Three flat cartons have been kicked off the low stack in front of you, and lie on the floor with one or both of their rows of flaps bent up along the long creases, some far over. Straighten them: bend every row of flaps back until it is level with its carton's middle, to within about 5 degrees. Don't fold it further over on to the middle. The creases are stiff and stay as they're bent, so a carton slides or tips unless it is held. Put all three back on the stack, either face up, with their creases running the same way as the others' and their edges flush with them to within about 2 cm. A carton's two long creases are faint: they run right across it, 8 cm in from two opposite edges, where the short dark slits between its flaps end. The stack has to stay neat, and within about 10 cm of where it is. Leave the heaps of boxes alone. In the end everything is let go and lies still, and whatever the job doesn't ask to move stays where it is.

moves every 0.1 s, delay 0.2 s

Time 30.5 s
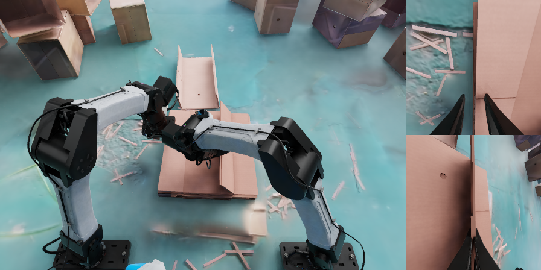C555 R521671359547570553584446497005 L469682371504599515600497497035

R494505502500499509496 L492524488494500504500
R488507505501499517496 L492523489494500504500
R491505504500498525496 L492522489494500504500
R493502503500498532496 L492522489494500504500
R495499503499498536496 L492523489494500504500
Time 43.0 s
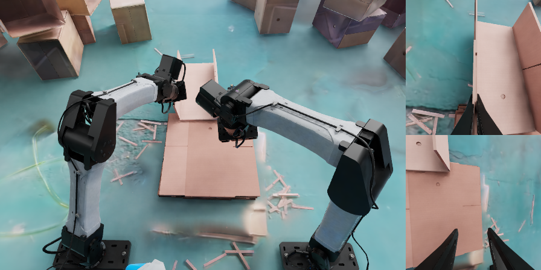C555 R533652356522589541597477497052 L479669413509575566599484505005

L507467472508499496495
L507470471508499496495
L506473469508498496495
L504477461507498496495
L505475471507498496495
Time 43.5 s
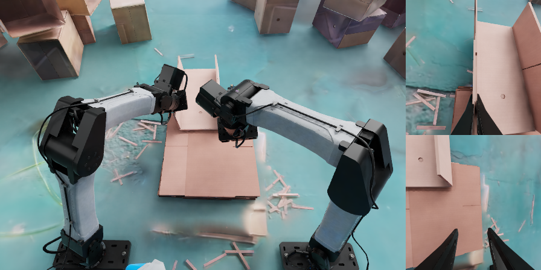C555 R533652356522589541597477497052 L480668400509575565599485504005

L505473472508498495495
L504475470508497496495
L502479461506497497495
L503479471506497496495
L502480471506497496495
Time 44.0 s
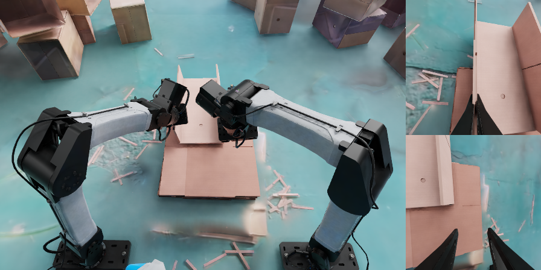C555 R533652356522589541597477497052 L481667384509575565599485503005

L499483466505497497495
L497486458505497498495
L500484468505497497495
L499485469505497497495
L497487466504496498495
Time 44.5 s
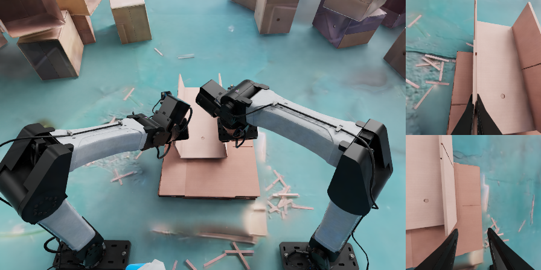C555 R533652356522589541597477497052 L483666370511575566599485501005

L495490458503496499495
L497489467503497498495
R494500499500501500500 L496489469504497498495
R489500498 L495490471504497498495
R485500498499502500500 L494491469504497499495
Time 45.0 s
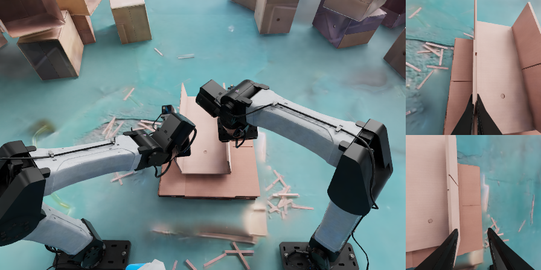C555 R533652355522589541597477497052 L484665357512574566599484501005

R485501501499503499500 L496490472504498498495
R489503502499504499500 L494491481504497498495
R490504502499503499500 L495492485503497499495
R489502502 L496492489503498499495
R488501503 L498492489503499498495
